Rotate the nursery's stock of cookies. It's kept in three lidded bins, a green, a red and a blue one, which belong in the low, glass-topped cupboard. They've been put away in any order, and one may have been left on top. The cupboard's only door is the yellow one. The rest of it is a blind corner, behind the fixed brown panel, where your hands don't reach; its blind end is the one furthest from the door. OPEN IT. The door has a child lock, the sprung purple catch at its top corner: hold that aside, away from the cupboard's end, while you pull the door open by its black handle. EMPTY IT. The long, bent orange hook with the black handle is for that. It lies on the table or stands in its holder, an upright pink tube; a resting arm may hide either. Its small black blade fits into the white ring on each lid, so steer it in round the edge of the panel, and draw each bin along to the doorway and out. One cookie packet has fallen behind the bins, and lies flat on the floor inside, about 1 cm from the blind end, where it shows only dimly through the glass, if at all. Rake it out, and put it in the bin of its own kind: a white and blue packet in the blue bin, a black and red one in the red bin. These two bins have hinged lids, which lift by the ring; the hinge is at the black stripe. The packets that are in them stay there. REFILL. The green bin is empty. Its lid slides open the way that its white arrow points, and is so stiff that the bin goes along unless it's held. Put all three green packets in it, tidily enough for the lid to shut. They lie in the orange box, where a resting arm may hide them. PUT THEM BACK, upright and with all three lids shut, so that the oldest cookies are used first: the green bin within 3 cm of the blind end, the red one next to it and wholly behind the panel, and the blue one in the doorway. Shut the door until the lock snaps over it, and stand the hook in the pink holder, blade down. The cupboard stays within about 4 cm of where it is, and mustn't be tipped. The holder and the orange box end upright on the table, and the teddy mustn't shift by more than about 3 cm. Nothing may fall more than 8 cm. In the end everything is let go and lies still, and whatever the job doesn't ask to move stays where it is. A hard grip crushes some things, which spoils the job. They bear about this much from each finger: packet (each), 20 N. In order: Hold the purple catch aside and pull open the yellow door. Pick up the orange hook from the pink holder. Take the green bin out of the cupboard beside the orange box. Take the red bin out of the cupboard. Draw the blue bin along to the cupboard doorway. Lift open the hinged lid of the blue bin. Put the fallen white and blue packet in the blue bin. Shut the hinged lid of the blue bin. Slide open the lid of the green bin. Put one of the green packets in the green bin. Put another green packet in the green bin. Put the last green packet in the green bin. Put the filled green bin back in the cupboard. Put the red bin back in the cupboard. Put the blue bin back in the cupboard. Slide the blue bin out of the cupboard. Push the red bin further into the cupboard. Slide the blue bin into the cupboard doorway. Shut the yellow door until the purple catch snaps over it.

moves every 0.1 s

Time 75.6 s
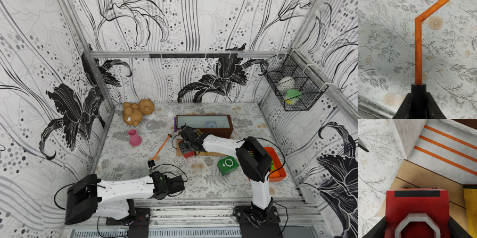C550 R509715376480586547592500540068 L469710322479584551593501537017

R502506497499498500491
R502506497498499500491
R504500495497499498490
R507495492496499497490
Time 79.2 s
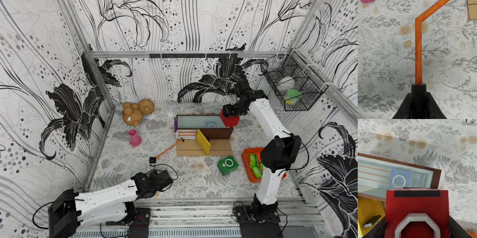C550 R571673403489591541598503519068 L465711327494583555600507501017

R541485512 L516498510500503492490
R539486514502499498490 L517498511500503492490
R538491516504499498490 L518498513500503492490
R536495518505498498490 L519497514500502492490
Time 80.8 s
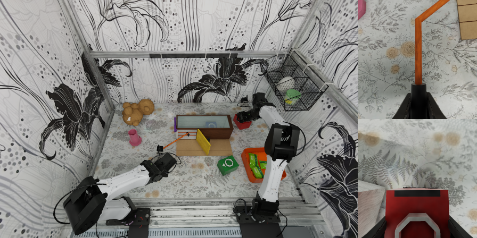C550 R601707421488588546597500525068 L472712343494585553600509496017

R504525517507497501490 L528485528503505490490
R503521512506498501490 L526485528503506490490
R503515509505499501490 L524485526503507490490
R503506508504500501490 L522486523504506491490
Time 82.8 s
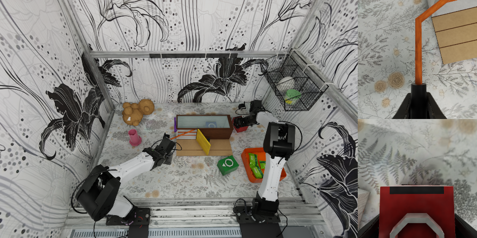C550 R602719422486587547596501527088 L479709358508585552598504479017

R500495502 L510492508504501494490
R500495502 L506496504502500497490
R500495502 L502498502
R500495502
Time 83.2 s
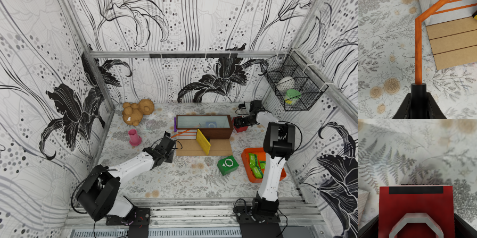C550 R602719422487587547596501526088 L481707359511583554598501478017

R500495502
R500495502
R500495502 L501499504500501500490
R500495502 L502499509500503500490
R499491498499499501500 L505499511501504498490
R499487493496499501500 L509499510501506498490
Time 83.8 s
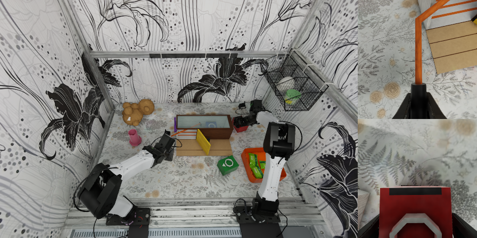C550 R602718423487587547596500526088 L482707362513583554597499478017

R498474492496499501500 L511499507501506498490
R496464491497498501500 L512499507502506498490
R496462490498497501500 L510499506502505498490
R491459485501493502500 L506499504501504499490
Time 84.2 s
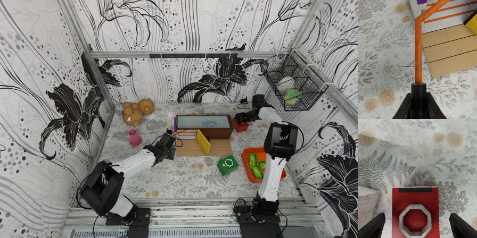C550 R602708423487587548596500527088 L485707364517582554596498473017

R487461480503488503500 L503499502
R484464477503485504500 L502499502
R479470471504484504500
R474479465503483504500
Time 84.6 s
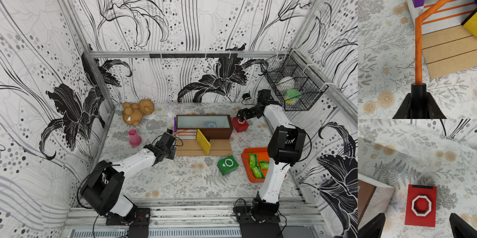C550 R599693419480583553593499537088 L485706364518582554596497472017

R471486464502483504500
R467489466504483504500
R463493467504484505500
R462497468504485504500
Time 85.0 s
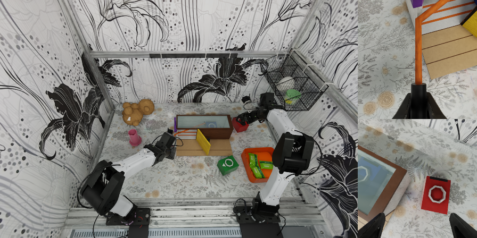C550 R592688408471580553588500547088 L485706365518582554596497471017

R458498470504485504500
R457500470505485504500
R458503469504486505500
R459504467504486505500
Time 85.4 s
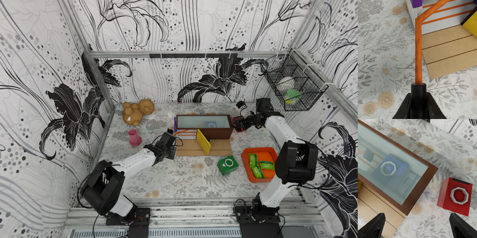C550 R581687398463577552582501557088 L485706365518582554596498471017

R460504467504486505500
R460504465504486505500
R471503476503489504500
R472503474502489504500
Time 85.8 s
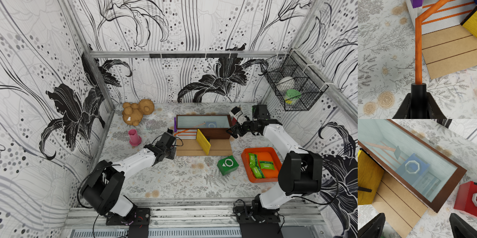C550 R572686389456573552577501564088 L485706365518582554596498471017

R472503471502488504500
R467506460501486505500
R473504469501488504500
R475502468502487505500
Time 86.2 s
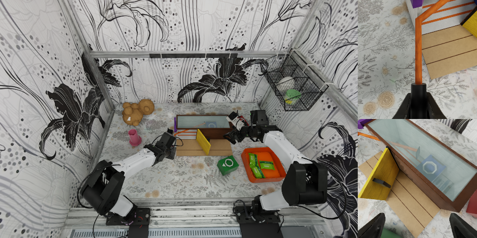C550 R566685380449570550571501571088 L485706365518582554596498471017

R475503465502486505500
R471505456502484506500
R469503453504482506500
R469502454505482507500
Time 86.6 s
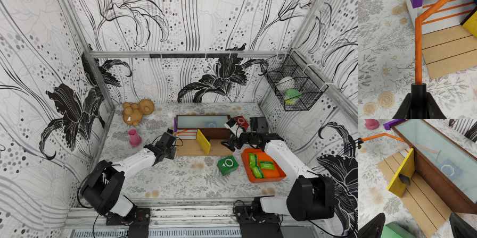C550 R559684369441566546562500578088 L485706365518582554596497471017

R471504458504483507500
R469510460503483506500
R468515462503483506500
R469518464503485506500
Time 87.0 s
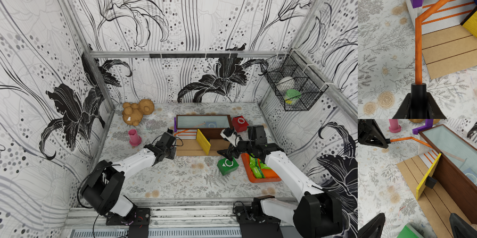C550 R552685358432561541552499586088 L485706365518582554596497471017

R473518469502487505500
R477516475501489504500
R481515480499491503500
R484515482498493503500
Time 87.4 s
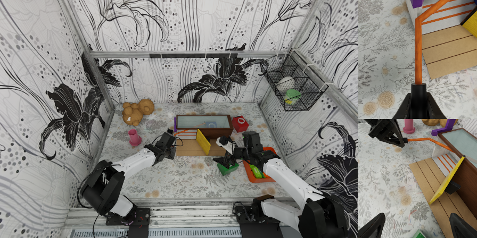C550 R545689350426558536542497591088 L485706365518582554596497471017

R487514484498494503500
R489513485498494503500
R490512486498495502500
R490511486497495502500
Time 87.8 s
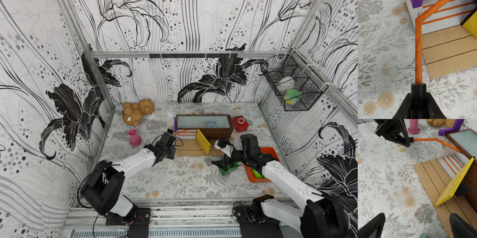C550 R543691348425556534539497592088 L485706365518582554596497471017

R491512486497495502500
R492512486497495501500
R493512487497495501500
R494510489497496501500
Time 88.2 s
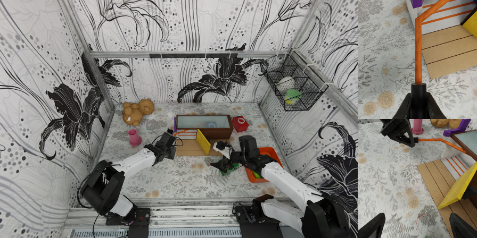C550 R542692346424556532537497593088 L485706365518582554596497471017

R495509491497497501500
R496510491497497501500
R496510491496497501500
R497510491496497501500
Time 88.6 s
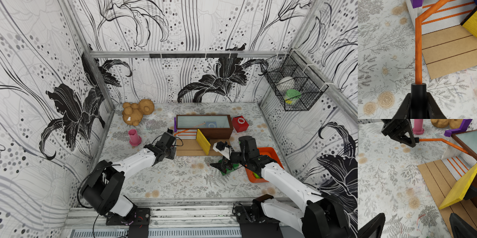C550 R541692345423556531536498593088 L485706365518582554596497471017

R497508492497497501500
R498505495498498500500
R498503497
R499501499
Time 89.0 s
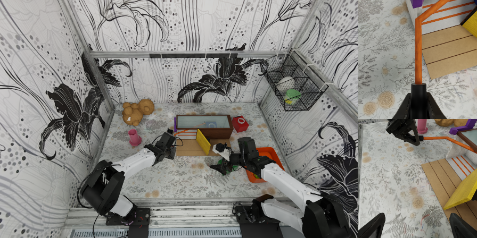C550 R540694344422556529534500594088 L485706365518582554596497471017

hold
hold
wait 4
L501500500
L503500501
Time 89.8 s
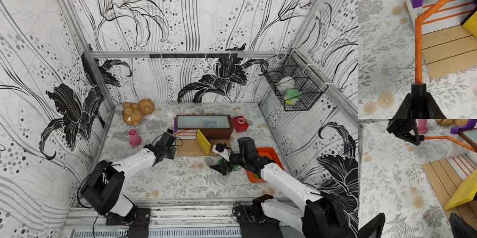C550 R540694344422556528534500594088 L485706365518582554596498471017

L507499503500501500490
L511498504500502499490
L515498504500503500490
L516499503
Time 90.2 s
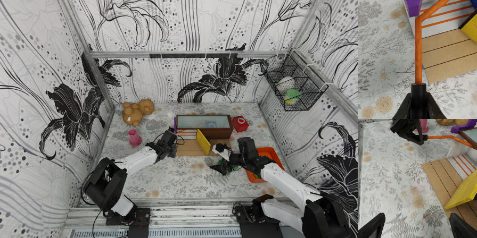C550 R540694343422556528534500594088 L488706367519582554596497471017

L516500501500503500490
L510500499
L508500500
L509500501500502500490
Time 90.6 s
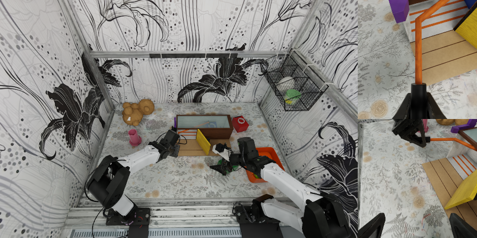C550 R540694343422556528534500594088 L491706368520582554595497468017

L511500501
L511500501
L510500500
L507500499
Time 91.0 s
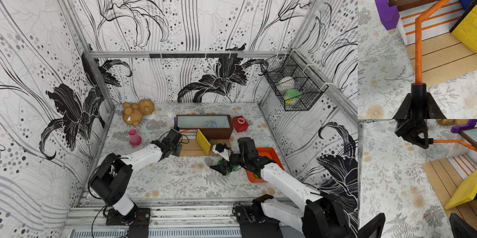C550 R540694343422556528534500594088 L494706369521582553594497467017

L504501498
L503501498
L502500498
L502500498
L502500498
L502500498
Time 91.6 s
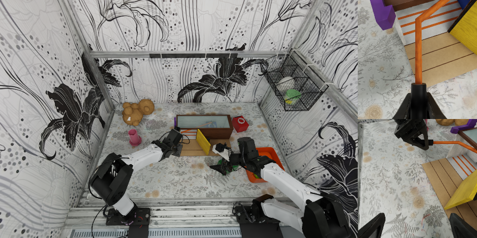C550 R540694344422556528534500594088 L494706368521582553594497467017

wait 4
L500500500500501500490
L501500499
L501502499
L501504499
L501508499498501501490
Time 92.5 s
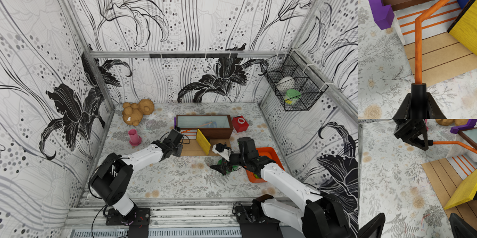C550 R540694344422556528534500594088 L495706368521582553594497467017

L501511499498501502490
L501511500498501502490
L501508500498501502490
L501503501
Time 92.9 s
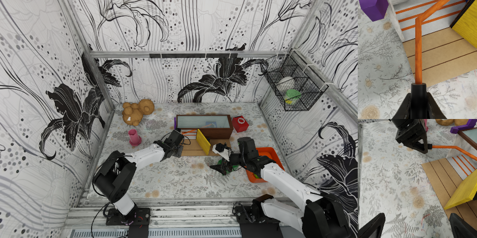C550 R540694344422556528534500594088 L495709368520584551594498467017

L500502500
L498502498
L496502498500501502490
L492502496501501502490
L488502495502502503490
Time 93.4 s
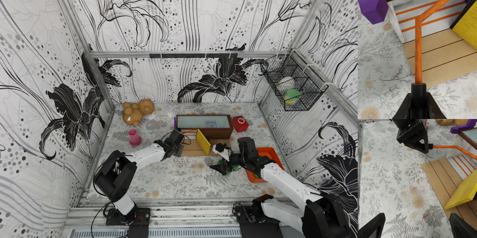C550 R540694344422556528534500594088 L495709369519583552594498467017

L480503495502502502490
L472503495501502502490
L466503493500499502490
L464503491499496502490
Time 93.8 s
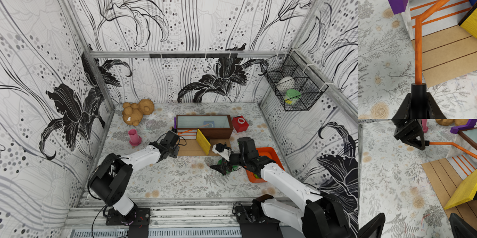C550 R540694344422556528534500594088 L489709368518583553594500467017

L466504484499493502490
L466504480499490501490
L470504478499488501490
L474504478498487501490
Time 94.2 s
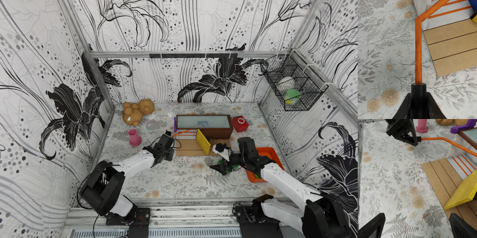C550 R540694344422556528534500594088 L481709363515583554597500474017

L479504480498488502490
L482505480498488502490
L484506480499488502490
L485506480499489502490
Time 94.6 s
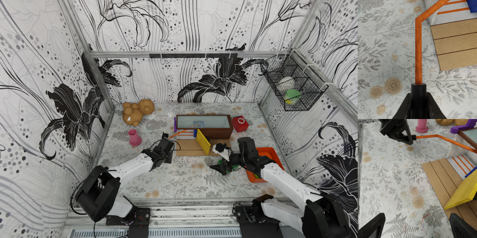C550 R540694344422556528534500594088 L480709359510583556599499483017

L485506481498489502490
L485506482498489502490
L487506483498489503490
L488506482498489503490
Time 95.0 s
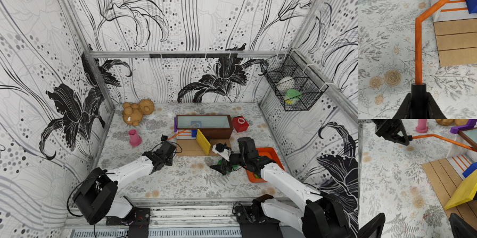C550 R540694344422556528534500594088 L480709356507583556600498490017

L488507483498489503490
L487506483498489503490
L487505484498489504490
L487505484499490504490
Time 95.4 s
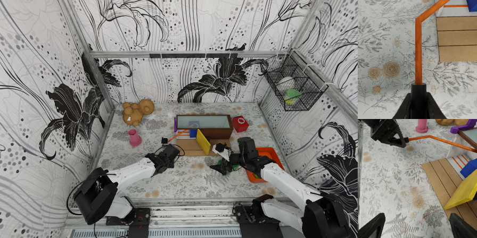C550 R540694344422556528534500594088 L481709352503583556600498497017

L489504486499490503490
L490503487499490503490
L491503488499490503490
L492502488499490503490
